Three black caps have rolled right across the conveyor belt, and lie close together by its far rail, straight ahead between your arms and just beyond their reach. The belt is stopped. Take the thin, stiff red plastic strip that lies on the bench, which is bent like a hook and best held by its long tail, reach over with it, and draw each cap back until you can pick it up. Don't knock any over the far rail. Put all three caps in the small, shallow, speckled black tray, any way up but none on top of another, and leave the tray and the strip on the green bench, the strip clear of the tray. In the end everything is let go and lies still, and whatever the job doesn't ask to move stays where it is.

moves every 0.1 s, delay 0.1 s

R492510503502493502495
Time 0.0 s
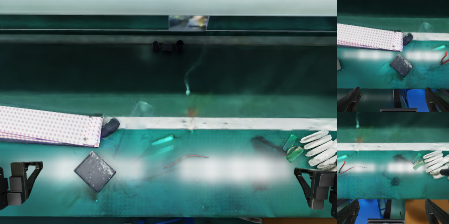C570 R569599259498590544600501503093 L426595255501588547600499500093

R484521507505486504495
R477528509507480506493
R473524512511476507495
R471519515514474507492
R470518516515473508495
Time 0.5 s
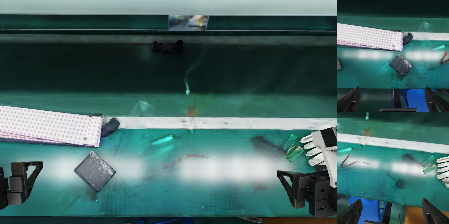C570 R563611260486589543598506519084 L426595255501588547600499500093

R470519516515473508493
R469518516515473508495
R469518516516473508492
R469517515516473509495
R469518515515473509492
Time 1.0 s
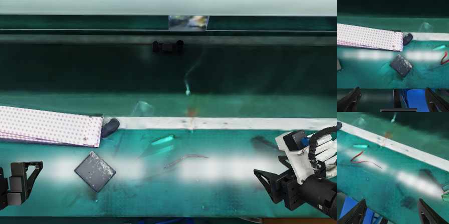C570 R553623263465582545588511547072 L426595255501588547600499500093

R468520515515472509495
R467522515514472509492
R466523513513471510495
R466522512514472510492
R466522511514472510495
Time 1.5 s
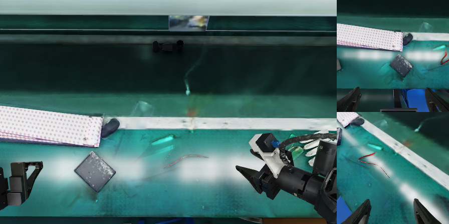C570 R544634266445573541569512572061 L426595255501588547600499500093

R466522509513472510493
R466522509513472510495
R467522508513472511492
R467523506513472511494
R469523505512474511492
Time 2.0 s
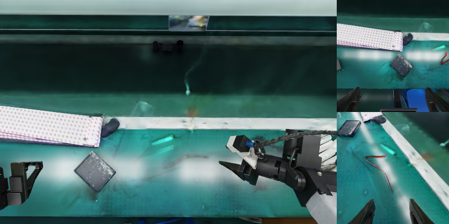C570 R535645268430565529545508589050 L426595255501588547600499500093

R473520505512476511495
R479509505511482509500
R487506503509487508490
R491505500506492507490
R493508499503494506494
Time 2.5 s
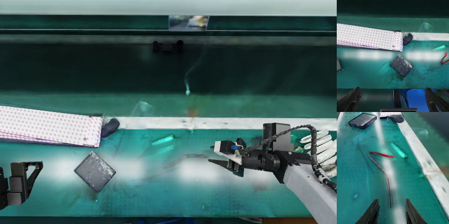C570 R528657269420558517522501598039 L426595255501588547600499500093

R495509498501495506500
R495508497500496506500
R496506497499497506500
R496504497499497505500
R496504496499498505500
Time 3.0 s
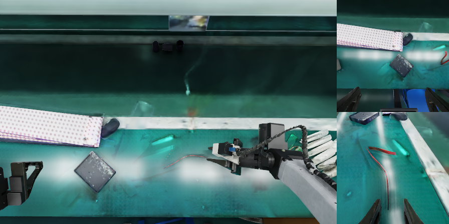C570 R528662270419556515517498599033 L426595255501588547600499500093

R495505496499498505500
R495503496498498506500
R495502494497498506500
R495500493496498506500
R495498493497498505500
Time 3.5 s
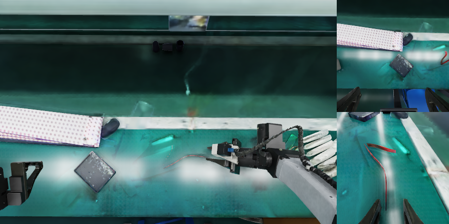C570 R528664270418556515515496599033 L426595255501588547600499500093

R495497494497499505500
R495498494496499505500
R496498494496499505500
R497499494496499504500
R498499497498500502500
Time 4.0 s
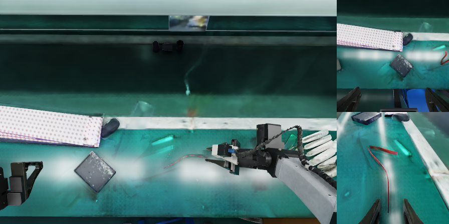C570 R527664269416553513514498599033 L426595255501588547600499500093

hold
hold
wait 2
R501505501
R500511501500500498500
R500516500
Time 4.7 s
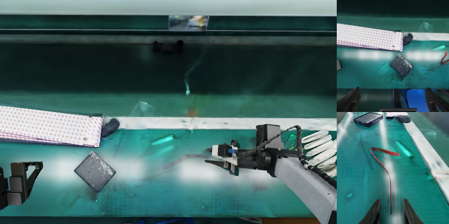C570 R527663269415552513514499599033 L426595255501588547600499500093

R500521499
R501519498499500498493
R500516498499500497493
R501511499499501497489
R501509499499501497493
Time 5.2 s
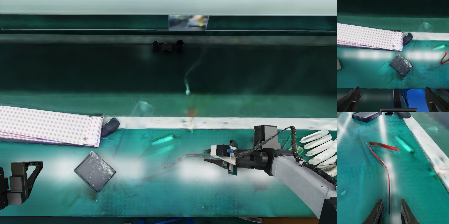C570 R527668269415552512514499599027 L426595255501588547600499500093

R501510497499500497489
R501510497499500497492
R501510497498500497492
R501509497
R500507498499500498495
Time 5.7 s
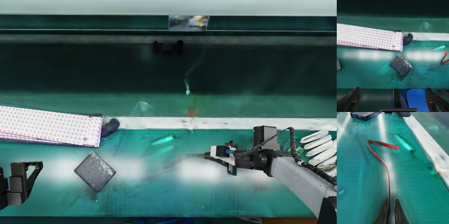C570 R527669269416552513514499599009 L426595255501588547600499500093

R500506498
R501506499500500498496
R501506500
R501499501
R500493502
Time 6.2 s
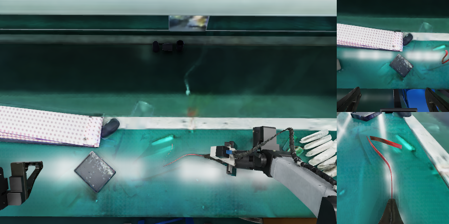C570 R526669269415552513514499599001 L426595255501588547600499500093

R498480508500502498500
R495467515500504498500
R489452530502509498500
R484440545505514499500
R483442552507517500500
R484449553507519501500
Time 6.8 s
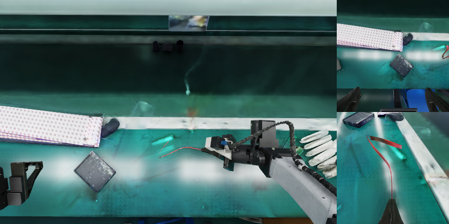C570 R522661275419556517521501598001 L426595255501588547600499500093

R487457551506519501500
R488463553507521501500
R487464557509521501500
R487467556510520502500
R487470557510521502500
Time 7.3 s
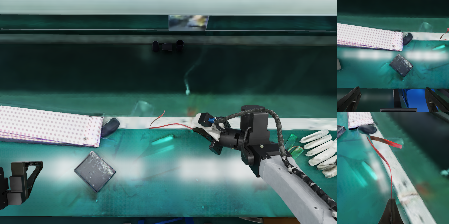C570 R515654291427558535542498591001 L426595255501588547600499500093

R487477558510521502500
R488480555509521501500
R487478556510521501500
R488475558510522502500
R489473556511520502500
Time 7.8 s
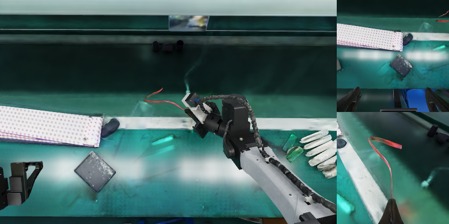C570 R508654309438558553561493579001 L426595255501588547600499500093

R489474556511521502500
R489475555510521501500
R488476553510520502500
R488478552510519502500
R489482551509518502500
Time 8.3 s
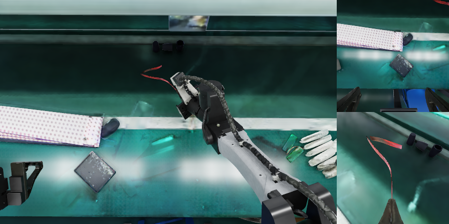C570 R501653327453556568577488563001 L426595255501588547600499500093

R489485552508518502500
R489489550507516502500
R489492548507515501500
R490494545506513501500
R493493535505510501500
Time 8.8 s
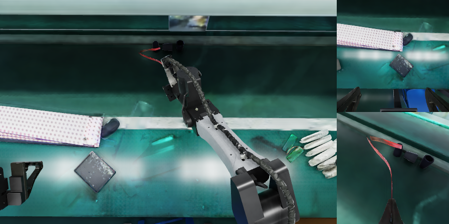C570 R495655346467552579587484547001 L426595255501588547600499500093

R495492529504509501500
R496490526504508502500
R494488526505507502500
R494489522505506502500
R495490518504505502500
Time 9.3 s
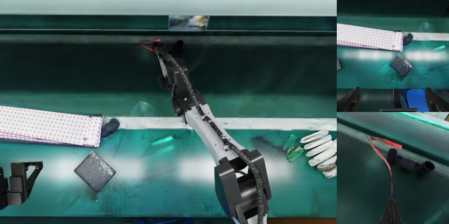C570 R492658357475551582591482539001 L426595255501588547600499500093

R496489515504504502500
R497487514504504502500
R497486514505503502500
R497485514505503502500
R496487513505503502500
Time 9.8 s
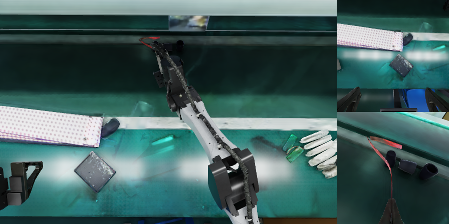C570 R491660361479551583592482535001 L426595255501588547600499500093

R497487510504503502500
R498486507504502502500
R499485506504501502500
R499483506505501502500
R499482507505501502500
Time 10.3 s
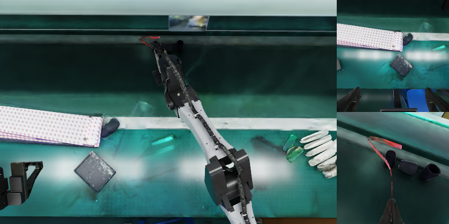C570 R490662362480552583592481533001 L426595255501588547600499500093

R499482507505501502500
R499484506505500502500
R499489503503500502500
R499494502
R500495502
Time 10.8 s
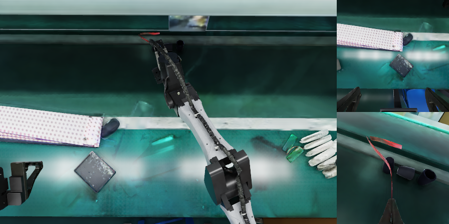C570 R490658364480549585593482532001 L426595255501588547600499500093

R500495501
R500495501
R500497501
hold
hold
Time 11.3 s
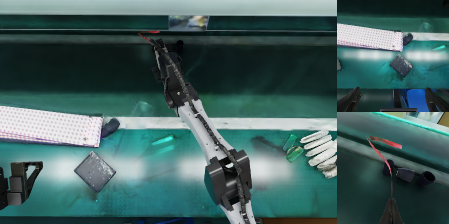C570 R490657364480548586593482532001 L426595255501588547600499500093

hold
R500511500498499503500
R500522501497498507500
R500532501496497508500
R499541500495497508500
R502545500495498506500
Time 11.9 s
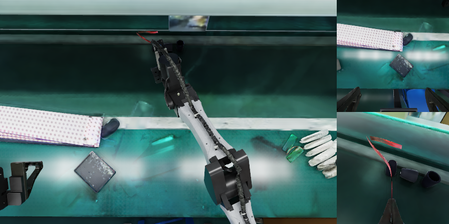C570 R488658364476547585593488533001 L426595255501588547600499500093

R504544500495499503500
R503536499496499502500
R502527499
R501513497499501501500
R501506494499502501500
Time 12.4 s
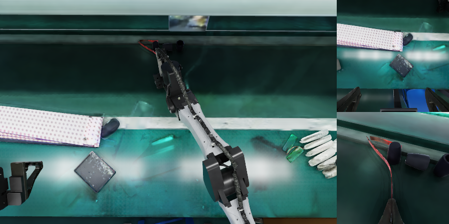C570 R488669364473549583594492534001 L426595255501588547600499500093

R499500488498506501500
R498494482495510501500
R493493475493516501500
R486492470493520502500
R482492463493523503500
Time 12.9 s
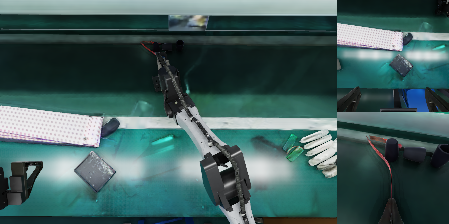C570 R488670361480549585597496525001 L426595255501588547600499500093

R481493457494525503500
R490492468495519502500
R499492466497518500500
R507492464498517499500
R509492467498515499500
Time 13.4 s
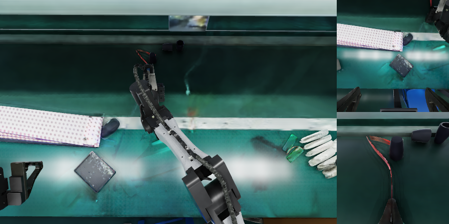C570 R479670349494552585600500507001 L426595255501588547600499500093

R510492464499511499500
R508492460499507499500
R508492463499505498500
R506492469500503498500 L502509512501502500500
R505492473501503499500 L505517524502504500500
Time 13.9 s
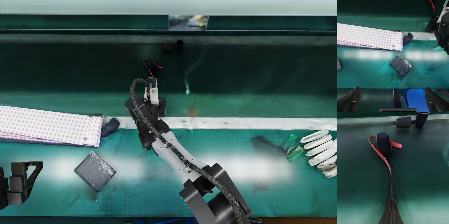C570 R483670335504554584600500495001 L426595255501588547600499500093

R506493472 L506525535502505499500
R505493478 L506520531502505499500
R504494480 L506518534504505499491
R504495481 L507517536506506499491
R505496478 L509521540506507499495
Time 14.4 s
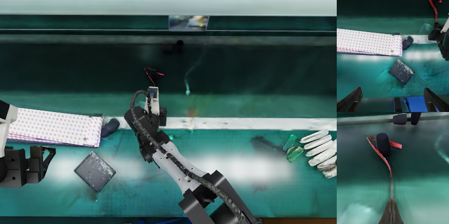C570 R484670327505553585600501493001 L427604264503589546600499496087

R504497481 L508517533505506499500
R502498485498501497500 L508518535505507499495
R500499488498501497500 L509517536506507499495
R500500488498500497500 L510522541506508499500
R500500488497500497500 L509519532504507499500
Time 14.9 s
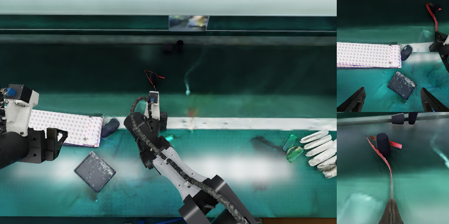C570 R485669323505552585600502493001 L428611275506587549600499491080

R496499491497500497500 L509519533504507499495
R493498495496500497500 L509518535505507499495
R490497498496500497500 L510522540506508499500
R491497499497500497500 L509518532505507499500
R491493502497500497500 L509518533505507499500
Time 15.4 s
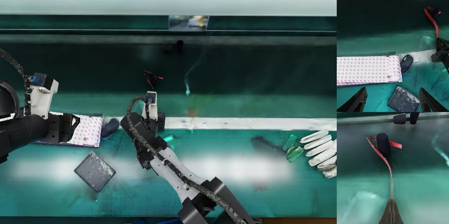C570 R483668322506553585600501493001 L430621287510586550599498484076

R493493503497500497500 L510518535505508499500
R492490504496500496500 L511523540505508499500
R494495502497500496500 L510516533505507499495
R496492500496500496500 L510510536507507499491
R498488498495500495500 L511506540508508498493
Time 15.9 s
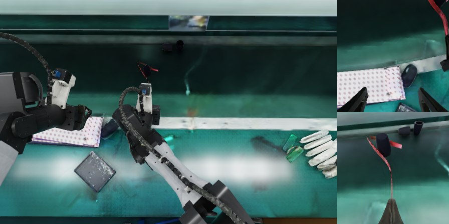C570 R478660326504552585600503493001 L432633299514586549597498477071

R498479499496500496500 L512510547509509498500
R498480500497500497500 L511510536506508499500
R505476500498499497500 L515510533506508499500
R512470500498497497500 L520506536507509498500
R517460502499496497500 L525505544508511498500
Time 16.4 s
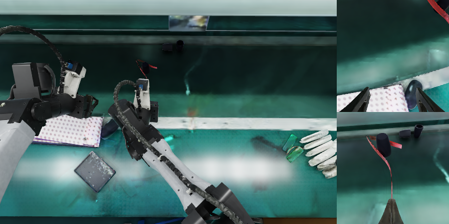C570 R478657326505554584600500493001 L435640311518584552596498470067

R514459502501496498500 L520504534507509498500
R525463506502495498500 L523504531506509498500
R534475508501493497500 L526502530505509498500
R541484510500490496500 L532501539507511498500
R531483510501492497500 L527502529505509498500
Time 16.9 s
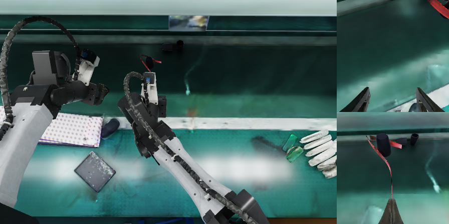C570 R485650328502555583600499498001 L442643324524580555592499462067

R528478512503490498500 L530505521503508498500
R527474512505488499500 L532505518503507498500
R532474511505486498500 L537503522503507498500
R525474510505489499500 L532504517502506499500
R529473513505489499500 L536504513501505499500
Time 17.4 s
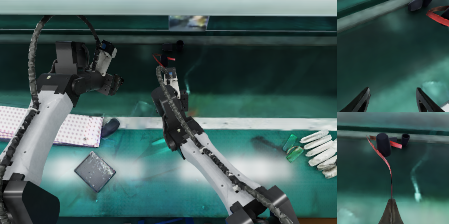C570 R500651332496557582600496508001 L453644334529577557588501453067

R528474512505487499500 L537506508500503499500
R533477511504486498500 L541506509500502499500
R525477509505488498500 L533506507
R513478505505491499500 L534508507499501499500
R499479500504493499500 L531508507
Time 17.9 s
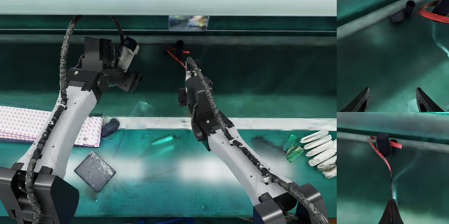C570 R514649337490556582599495516001 L469645337534576556585501448067

R491480497504494500500 L532508509499500499500
R492479497504495500500 L526509507
R493479498504496500500 L522514505
R495480498503497500500 L516517503
R496482498503498500500 L511519504
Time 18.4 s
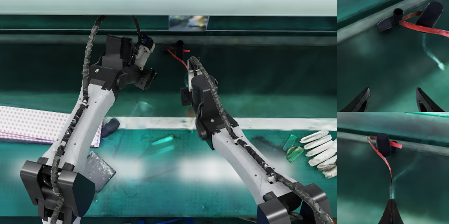C570 R514647337486555582598495520001 L480646340535575556584500446067

R497489499 L507517504499499501500
R499498499 L507513505
R500504499 L508510506
R501505500 L509508507
R501505500 L509508507
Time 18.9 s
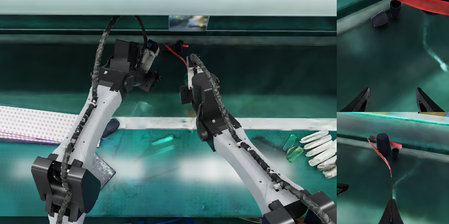C570 R513642337485552584598494521001 L483651340534577554585500447067

R501505500 L508509506
R501505500 L506507506
R501505500 L505504506
R501505500 L503503506
R500504500 L503502506
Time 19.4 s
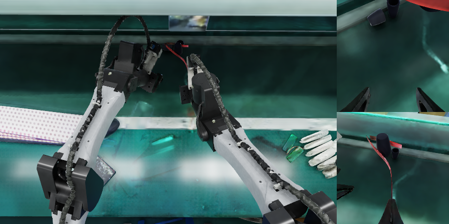C570 R513642337485552584598494521001 L484653340534577554585500447067

R501504500 L503502506
R501504500 L503502506
R500503500 L503502505
R500503500 L502501503
R500503500
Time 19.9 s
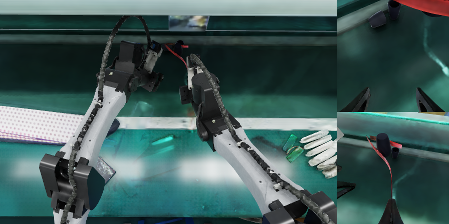C570 R513643337485553584598494521001 L485654342534576555585500447067

R500503500
R500503500
R500503500
R500502500
R500503500
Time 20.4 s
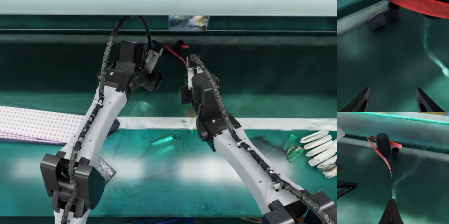C570 R513643337485553584598494521001 L485654342534576556585501447067

R500502500
R500502500
R500502500
R500502500
R500502500
R500502500
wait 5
R508507496499493500500
R517513491499485501500
R522518486498479501500
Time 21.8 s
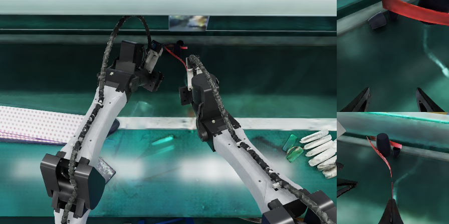C570 R513645336482554582597494525001 L485654342534576556585501447067

R529511488500477502500
R525497490504474503500
R516491490506472504500
R511493487506471504500
R510497486506471503500
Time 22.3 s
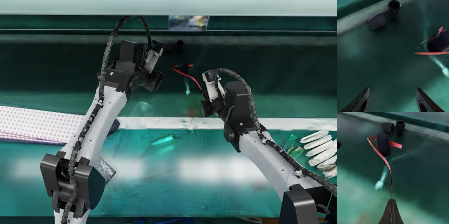C570 R526658329463560571588499547001 L485654342534576556585501447067

R506507486505476503500
R503519486503481502500
R497529487501487501500
R496531490500491501500
R496523495502494501500 L514499493503506497500
